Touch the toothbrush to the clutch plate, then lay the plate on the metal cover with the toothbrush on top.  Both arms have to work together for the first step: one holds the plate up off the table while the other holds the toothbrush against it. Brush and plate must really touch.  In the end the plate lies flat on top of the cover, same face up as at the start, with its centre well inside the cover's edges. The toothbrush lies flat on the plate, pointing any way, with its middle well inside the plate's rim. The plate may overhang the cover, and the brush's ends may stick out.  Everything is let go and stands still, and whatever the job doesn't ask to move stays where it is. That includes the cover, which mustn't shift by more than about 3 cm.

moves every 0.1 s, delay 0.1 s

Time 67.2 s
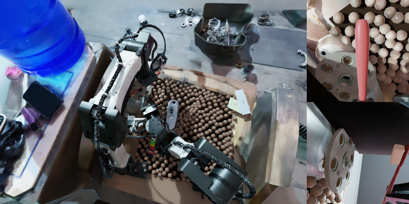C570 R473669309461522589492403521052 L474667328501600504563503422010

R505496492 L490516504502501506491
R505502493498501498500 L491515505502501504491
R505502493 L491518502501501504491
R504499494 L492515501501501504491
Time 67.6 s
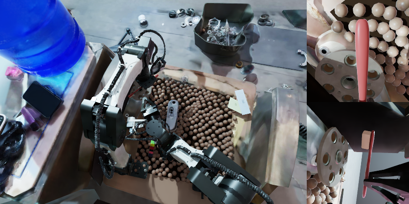C570 R474667307462524589491403522052 L472671328497600505562506422010

R503497495 L492513502501501503491
R502499496 L493511503502501503491
R502501496 L493510503
R502502497 L492511502
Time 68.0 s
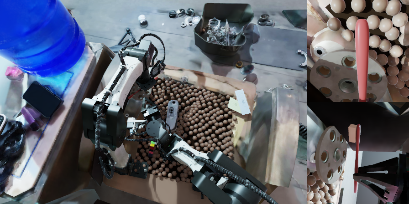C570 R474666307462524589491403522052 L471674328495600505562507421010

R502503497 L492510502
R502502497 L493507502
R501502498 L494504503
L495502503
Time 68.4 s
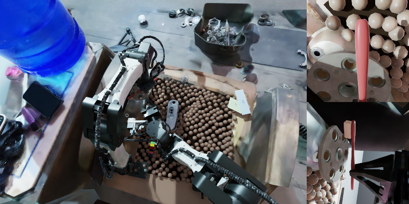C570 R474667306462525589490403523052 L471676328495600505561507421010

L495502502
L495502501
L495502501
L496502500
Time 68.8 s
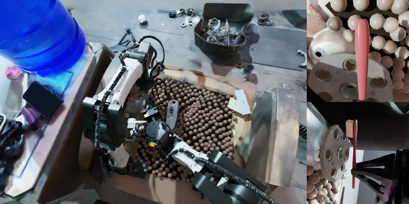C570 R475667306463525589490403523052 L470676328494600506561508421010

R499498500 L497501501
hold
hold
hold
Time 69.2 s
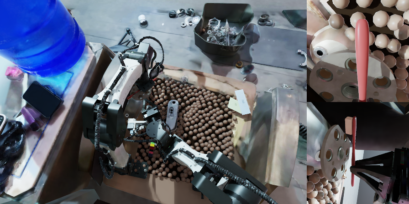C570 R475667306463525589490403523052 L469677328493600506561509421010

hold
hold
hold
hold
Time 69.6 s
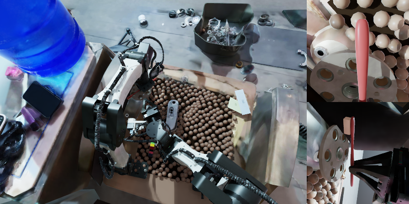C570 R474666306462524590491403522052 L469677328493600506561509421010

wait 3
L500502500
L500505500
L501509500
L501512501
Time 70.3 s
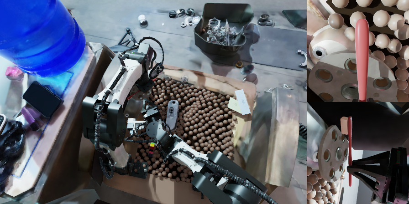C570 R474666306462524590491403522052 L469678328493600506561509421010

L501511501
L501510502
L501507502
L501505502
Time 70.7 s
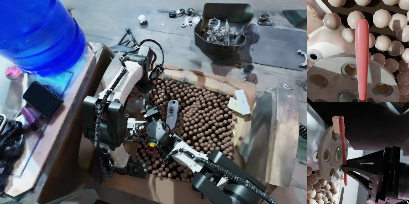C570 R474666306462524590491403522052 L469680328493600506561509421010

L501504501499500499514
L501503501499500500509
L501503500499500500507
L501503500
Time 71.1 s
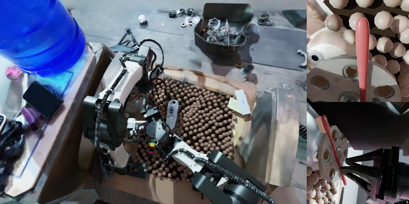C570 R474666306462524590491403522052 L469680328494600507561509421019

L501503500
L501503500
L501503500
L501503500499500500510
L501501501500500499510
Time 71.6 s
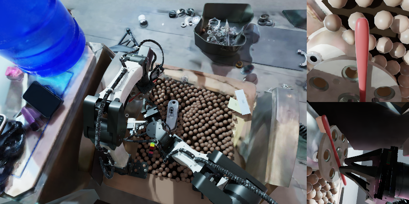C570 R474666306462524590491403522052 L469681328493600506561509421023

L501500501500500499505
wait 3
L501495501
L501491500
L503479500
L505467500
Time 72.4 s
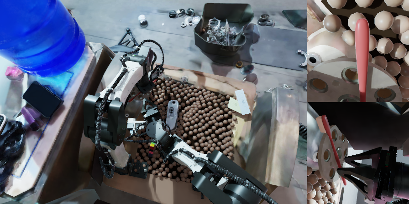C570 R474666306462524590491403522052 L469681329494600507561509421028

L508456497
L510450491
L510456486497499501500
L510464483496499501500
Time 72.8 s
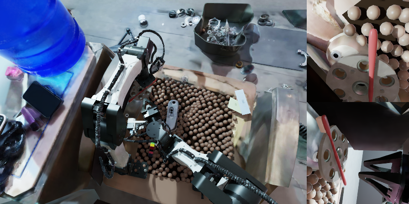C570 R474666306462524590491403522052 L472668333495599511561512422028

L505479481495498502500
L501487483495498502500
L499491486496498501500
L500491489497498501500
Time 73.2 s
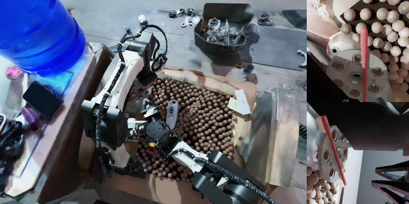C570 R474666306462524590491403522052 L473665331494599509561510421028

L501491491
L501491492
L501493493
L500495495
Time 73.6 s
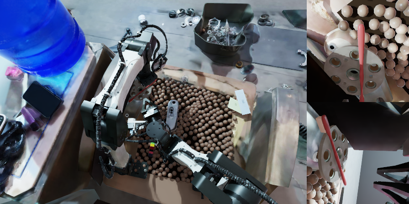C570 R474666306462524590491403522052 L473664329494600507562509422028

L500496497
L500496499
L500497500
L501497501
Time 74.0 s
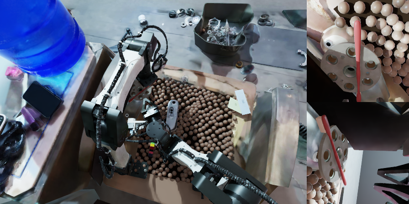C570 R474666306462524590491403522052 L473663328493600505562508422028

L501497501
L501497501
L500497501
L500497501
L500498501
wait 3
